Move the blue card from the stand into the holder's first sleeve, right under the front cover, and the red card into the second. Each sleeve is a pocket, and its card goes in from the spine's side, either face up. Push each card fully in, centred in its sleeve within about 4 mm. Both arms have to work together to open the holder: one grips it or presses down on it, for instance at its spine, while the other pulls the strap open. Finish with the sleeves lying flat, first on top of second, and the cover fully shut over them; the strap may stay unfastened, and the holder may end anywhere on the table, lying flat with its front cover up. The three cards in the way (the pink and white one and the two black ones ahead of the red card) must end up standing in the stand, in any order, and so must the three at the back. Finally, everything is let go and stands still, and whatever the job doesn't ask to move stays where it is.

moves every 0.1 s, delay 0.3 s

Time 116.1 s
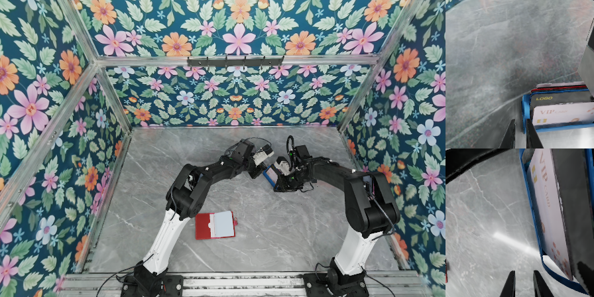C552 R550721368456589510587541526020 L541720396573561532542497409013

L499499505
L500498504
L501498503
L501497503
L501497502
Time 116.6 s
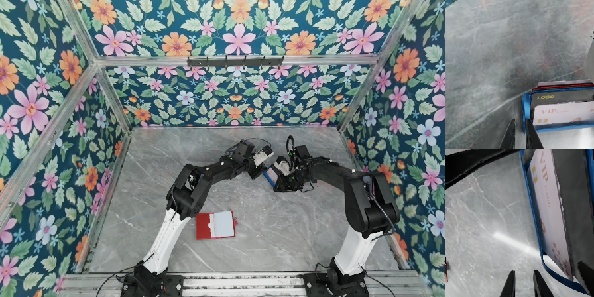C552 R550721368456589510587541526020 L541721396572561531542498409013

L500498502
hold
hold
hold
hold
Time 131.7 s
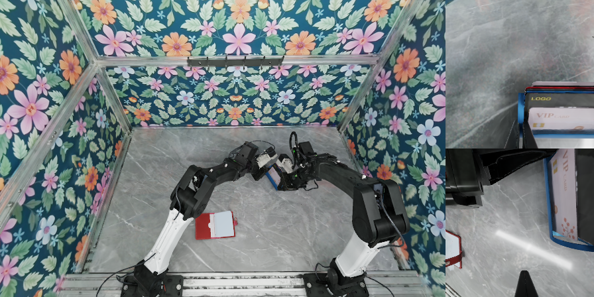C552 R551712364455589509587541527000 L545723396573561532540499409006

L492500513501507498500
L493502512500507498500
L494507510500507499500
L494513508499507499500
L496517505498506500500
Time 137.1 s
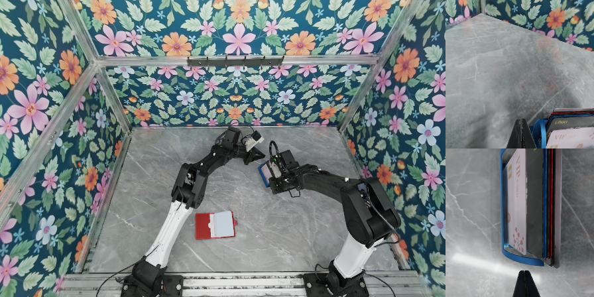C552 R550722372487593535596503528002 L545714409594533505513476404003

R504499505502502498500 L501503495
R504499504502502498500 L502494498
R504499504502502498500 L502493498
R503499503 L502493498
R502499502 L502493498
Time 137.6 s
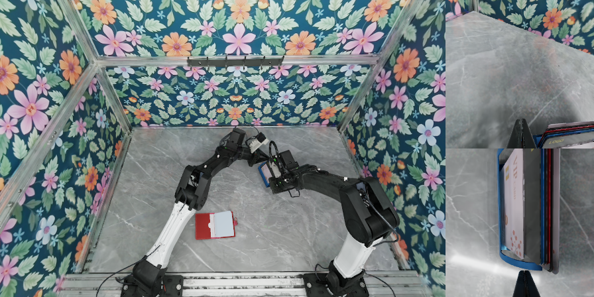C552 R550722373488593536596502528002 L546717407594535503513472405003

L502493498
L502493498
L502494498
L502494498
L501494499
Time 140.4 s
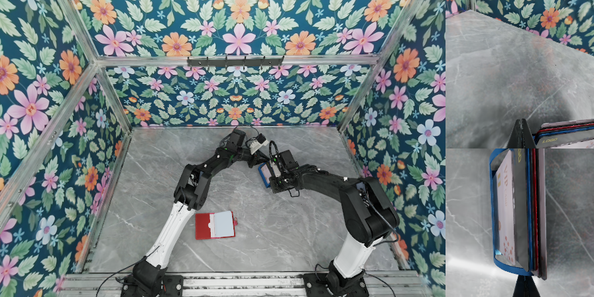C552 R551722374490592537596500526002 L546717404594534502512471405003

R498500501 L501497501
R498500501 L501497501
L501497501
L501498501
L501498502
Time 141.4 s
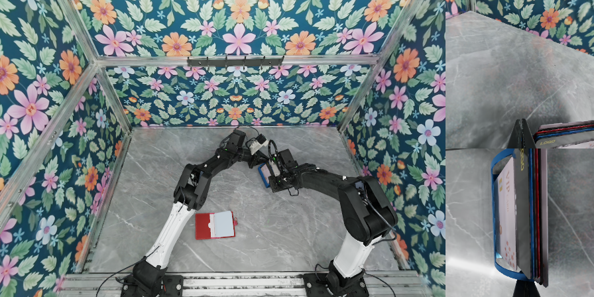C552 R550722375490592537596500528002 L546717404594534503513472405003

hold
hold
R499500502
R499500504
R498500506
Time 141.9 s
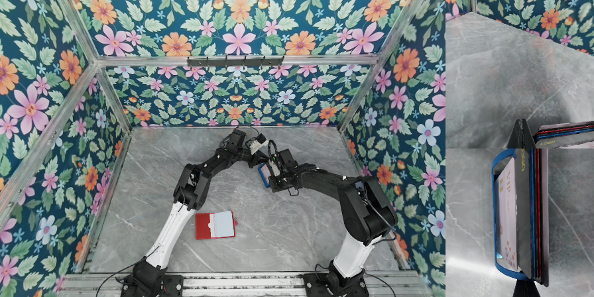C552 R550722375490592537596500528002 L546716404594534503513473405003

R498500506
R499500504
R500499503
R500499503
R500499503
R500499503
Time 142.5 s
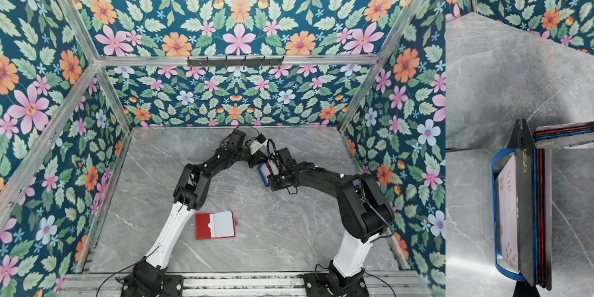C552 R550722376490593536596500528002 L546716405594534503513473405003

R500498503
R500498503
R500499503
R500499503
R500498503
R500499503
R499499503
R499499503
R499499502
R500499502
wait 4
R499499502
R499499503
R498499505
R498499506
R498499505 L502500498
R499499503 L503500497
R500498502 L504500496
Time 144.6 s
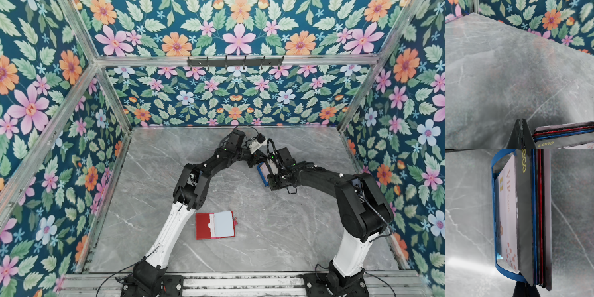C552 R549722377489592536596500528002 L545716405594534504514473405003

R500498502 L504500496
R499498502 L504500497
R499498502 L503500497
R500498502 L503500497
R500498502 L503500497
R500498502 L503500497
R499498502 L503500497
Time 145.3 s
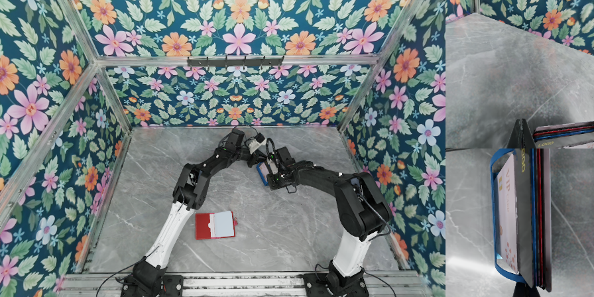C552 R549723377489593536596500528002 L545716406594534504514473405003

R499498502 L503500497
R499498502 L503500498
R500499502 L503500498
R500498503 L502500498
R499498503 L502500498
R499499503 L501501498
R499499503 L501501498
R499499503 L501501498
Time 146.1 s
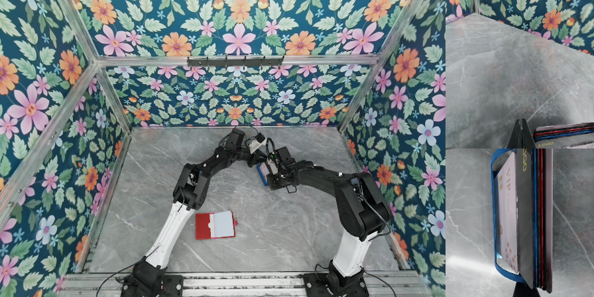C552 R549723377489593536596500528002 L545716405594534504514473405003

R499498502 L501501498
R499499502 L501501498
R499499503 L501501498
R500499501 L501501499
R501499499 L501501499
R501499497 L501501499
R502499495 L501501499
R502499495 L501501499
R502499495
R502499495 L500499498
R502499495 L499497498
R503499495 L499497498
R503499495 L499497498
R503499495 L499497498
R502499495 L499497498
R502499497 L499498498
R501498499 L499498498
R501498500
R500498502
R500498502
R500498502
R499498502
R499498502
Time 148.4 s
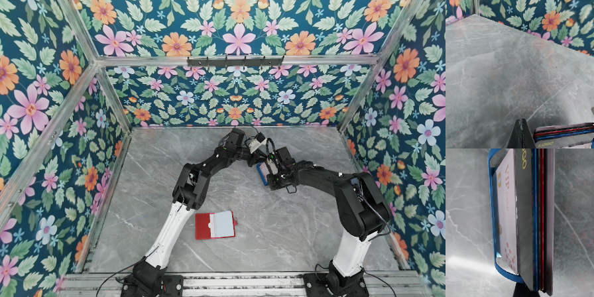C552 R549723377489593536596500528002 L545715405594534504514473405003

R499498502
R500498502
R500498502
R500498502
R499498502 L500504499
R499498502 L500505499
R500498500 L500505499
R501498498 L500505499
R502498495 L500505499
R502498493 L500505499
R503498491 L500505499
R504498489 L500505499
R505498489 L499505499
R504498491 L498505501
R504497493 L497503503
R503497493 L497502505
R503497493 L497502505
R503497493 L497502506
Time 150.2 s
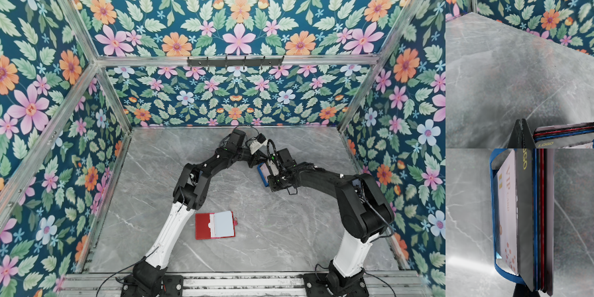C552 R550723376489593536596500528002 L546716404594535503513472405003

R503498494 L497500506
R502499495 L497500507
R502502496 L496500508
R502502496 L496500508502497501500
R502502497 L496500508502497500500
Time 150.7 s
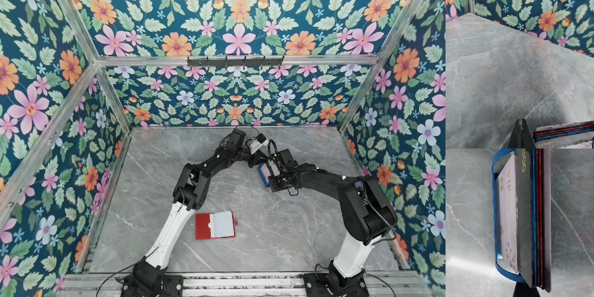C552 R550722375488592538596500528002 L546715403594534501511472405003

R502502497 L497500507502497500500
R501502499 L496500507502497500500
R500501500 L497499507502497500500
R499501503 L497497508502497500500
R498501506 L497496508502497500500
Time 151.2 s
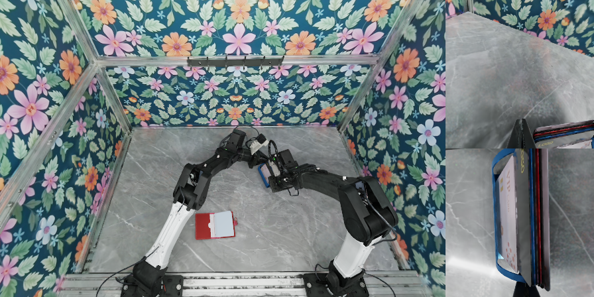C552 R550722374489592537596500528002 L546716403594534501511471405003

R498501508 L497496508502497500500
R497501510 L497496508502497500500
R497501510 L497496508502497501500
R497502510 L497497507502497501500
R497502509 L497497507501497501500
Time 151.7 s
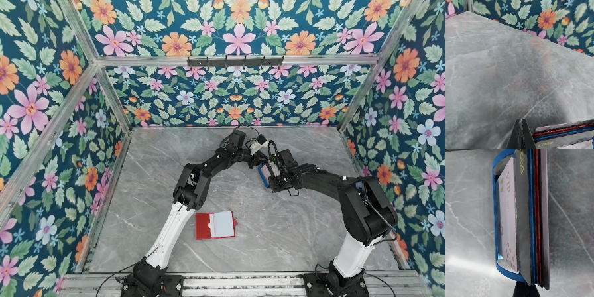C552 R550722375489592537596500528002 L546716403594534501511472405003

R497502509 L497497506
R497503508 L497497505
R498503508 L497497504
R498503506 L498497503
R499501504 L499497501
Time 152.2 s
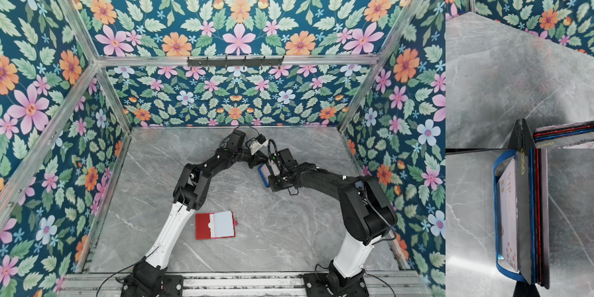C552 R550721375489592537596500528002 L546716404594534503513472405003

R499500502 L500497499
L501497498
L501498498
L501499498
L501501498
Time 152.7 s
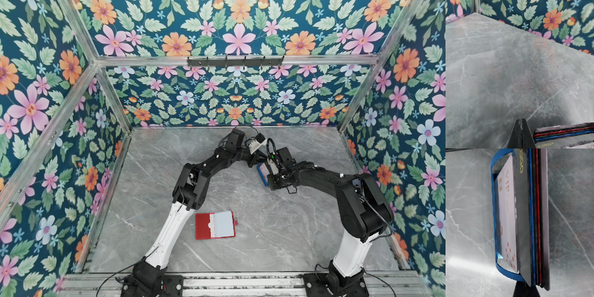C552 R549722377489592537596500528002 L545715405594535505515473405003

R501503496 L500502500
R501503496 L500502500
R501503496 L500502500
R501503497
R502503497
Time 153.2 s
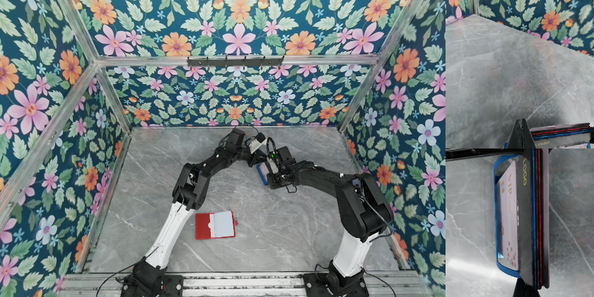C552 R549721378489592538596500528002 L546715405594534504514473405003

R502503497
R501503497
R501503496
R501502497
R501502497
R501502497
R501502497
R501502495
R502502494
R502502492 L500501501
R503501491 L499502503
R504500487 L499502506
R506498483 L497503508
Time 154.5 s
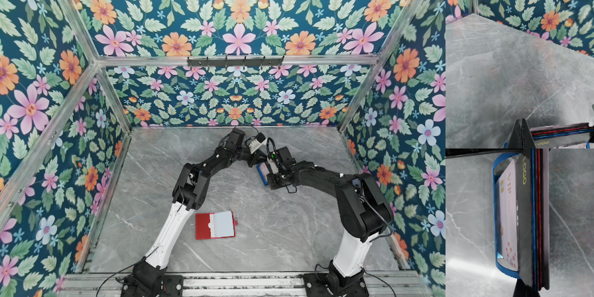C552 R549722377489592537596500528002 L546715404594534503513472405003

R506493485496499504525 L493507513
R504488490494499509525 L489513516500496501500
R501484496490498514514 L484517521500495502500
R500483498486497517500 L481521523499494503500
R496481499485495520500 L481520523499494503500
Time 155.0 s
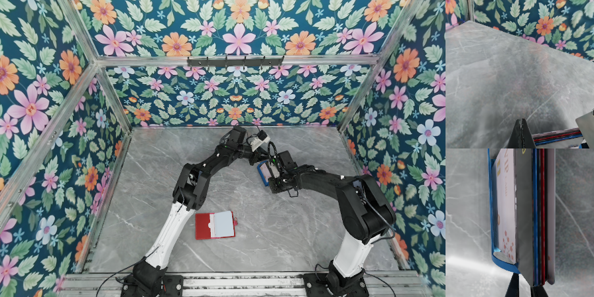C552 R551724374488593535596502528026 L547710404595532501510474404003

R494487495482493521500 L481519521499494503500
R494495489479493520500 L480524515504497501500
R493496487479492519500 L481528510508500499500
R493495487484494514500 L480533507511502498500
R493495488488495510500 L480532507513502497500
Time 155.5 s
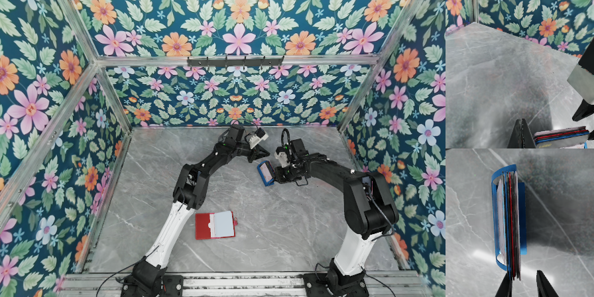C552 R553718380468591525593526526026 L545710408595532503512473404003

R494496488491496506500 L481526508514502496500
R495497490493496505500 L483523509514501497500
R497498491494497503500 L485520509511500498500
R498498492495498503500 L486521507510499499500
R498498494495498503500 L486523505508499499500
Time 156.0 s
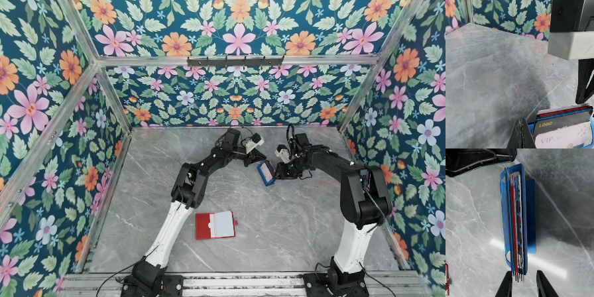C552 R551717380458590514589538526026 L542716406596527499504482402003

R498498494495498503500 L486523506506498500500
R498499493495498502500 L488517506505497500500
R498499492495498502500 L489517505503496501500
R498499491495498502500 L489517505502496501500
R498499491496498502500 L489517506500495503500
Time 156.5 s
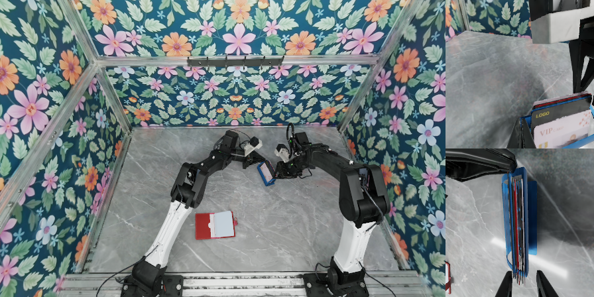C552 R551716381457589514588538527026 L541717405597524498500490401003

R499499492496499502500 L489517507499495503500
R499499494497499502500 L489517507498495504500
R500499497 L489517507498495504500
L489517507498495504500
L490517506498495504500
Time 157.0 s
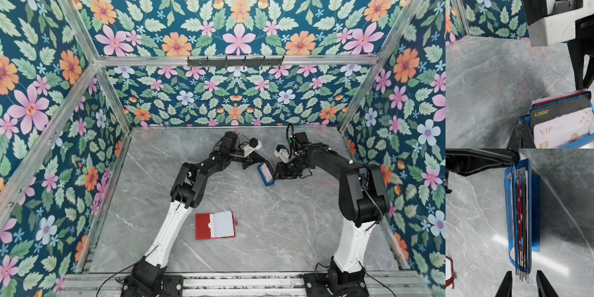C552 R551716379456589510588541526026 L541717405597522498499493400003

L491516506498495504500
L494515504498496503500
L498504505
L499499505
L500498504
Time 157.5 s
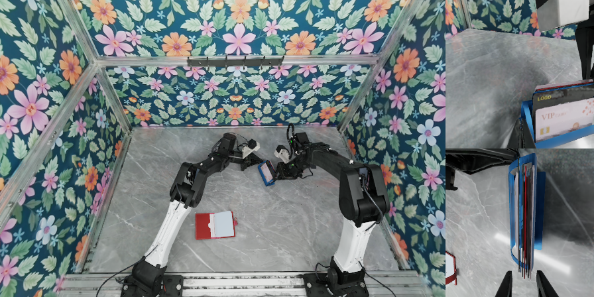C552 R551716378455589509587542526026 L538722405597526500503490401003

L500498503
L500498502
L500498502
hold
hold
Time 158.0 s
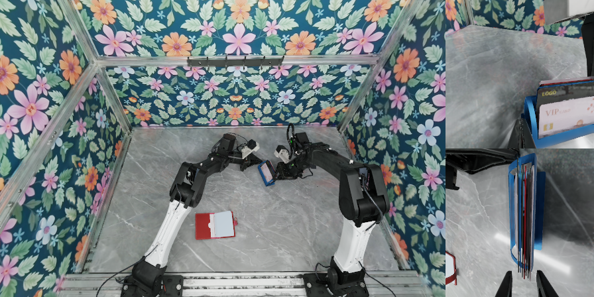C552 R551716378455589509587542526026 L538722406597526501504491401003

hold
hold
hold
hold
hold
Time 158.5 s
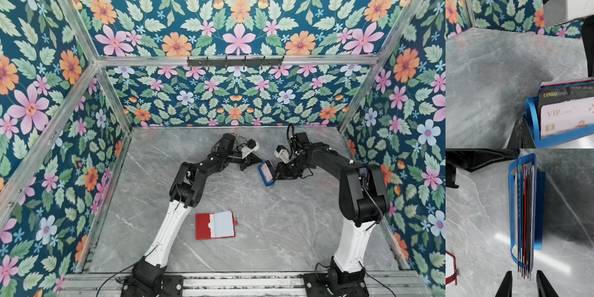C552 R551716378455589509587542526026 L538722406597525502504492400003

L501498500
L501498500
hold
hold
hold
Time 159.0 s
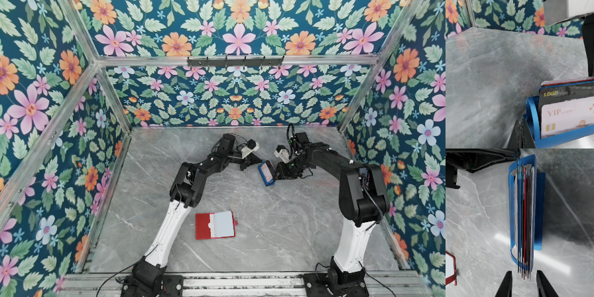C552 R551716379455589509587542526026 L538721406597525502504492400003

hold
R501499496501502499500 L501494499499502500500
R503498491501503499500 L502486500499503500500
R503499490501503499500 L506483501499502502500
R504496489 L509484500499501504500
R504492495 L514492499498498508500
R505492498 L516500499498495511500
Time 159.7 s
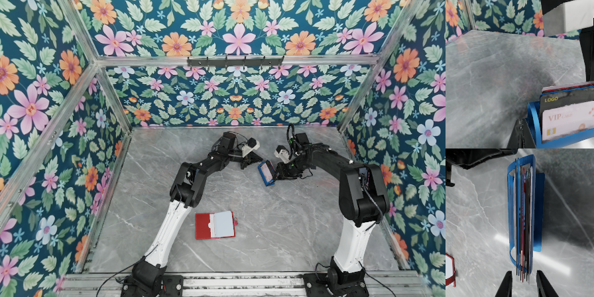C552 R551718377455589509587542525026 L539718408597525501503494400003

R505494497 L516506497498494510500
R505495496 L513510495497495509500
R504495496 L508510497497496507500
R503495495 L504506497498496505500
R503495495 L503503496499497504500
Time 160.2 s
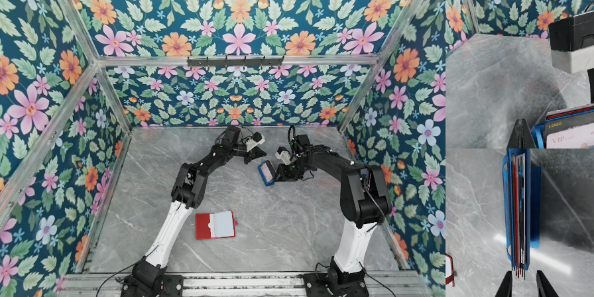C552 R552717377455589510588541525026 L544714408595531504506494400003

R502495495 L504503492500498503500
R502494496 L505500490
R501495498 L506493490
R501498499 L507483492503499500500
L507476494504499499500
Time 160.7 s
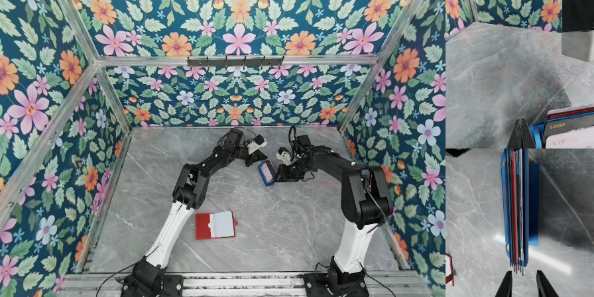C552 R552717377456589511588541525026 L543720407593536505509490401003

R500502499 L507472494505499498500
L507471496505500498500
L507472497505500498500
L506473498504500498500
L506473499504499498500
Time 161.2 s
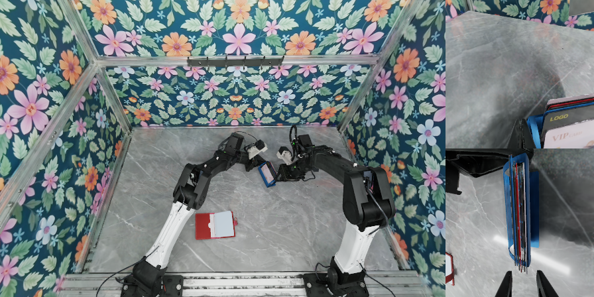C552 R553716377456589512588540525026 L544723404593538505509490401003

L506474499504499498500
L506474499504499498500
L505476499503500498500
L504483499
L501494500
L499504500
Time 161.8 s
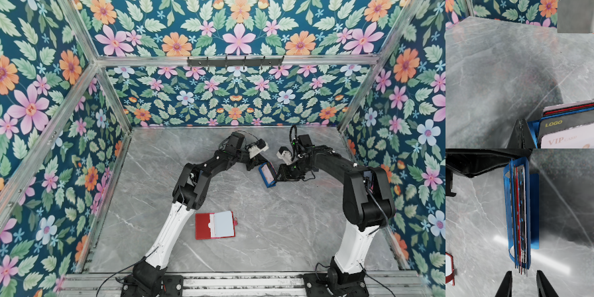C552 R553716377456589512588540525026 L545717404593536506509493401003

L498507500
L498507500
L498507500
L498507500
L499506500
L498506500
L499506500
L499506500
L499506499
L499506499
L499505499
L500505499
L500505500
L500504500
L500504500
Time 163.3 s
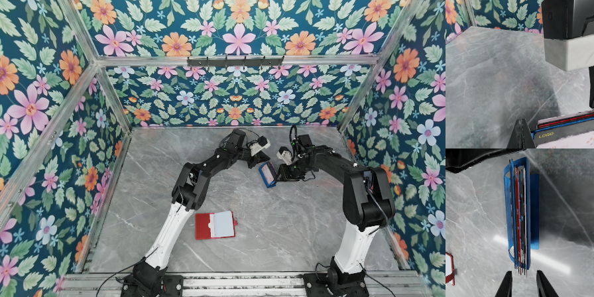C552 R553716376456589512588540525026 L546714404593535506509494401003

L500503500
L500503500
hold
hold
hold
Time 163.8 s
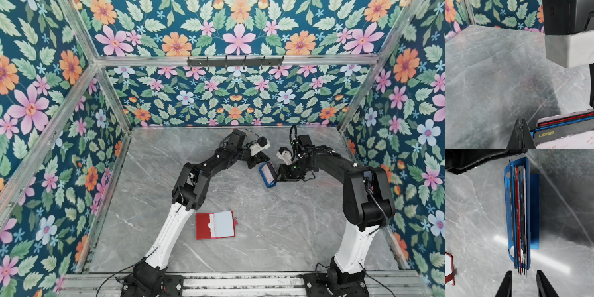C552 R553716376456589512588540525026 L546715404593535506509493401003

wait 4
R502500494 L500498501
R504500487 L500499502
R504499485 L499498503
R504493490 L499498504
R501487500508500498480 L500497503
R500488503511500494480 L501496503
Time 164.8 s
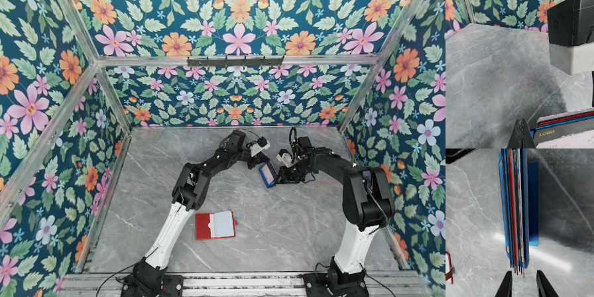C552 R553720372457590507588541523026 L546716404593536506509492401003

R498493503515501489490 L501496502
R496496504518501484500 L500495502
R496497505520501482500 L500496502
R498496510522503480500 L500495502
R501495514523504481500 L500496502
